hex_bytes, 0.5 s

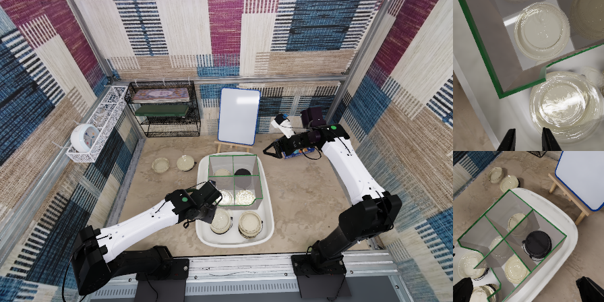R 172 587 510, -69 64 33, 63 32 71, 92. L -95 756 316, 13 93 34, 93 0 -36, 26. Camera 891, -2 77 64, 100 2 0

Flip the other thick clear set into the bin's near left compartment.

8008008008008008000007C08179518008007FEB7F
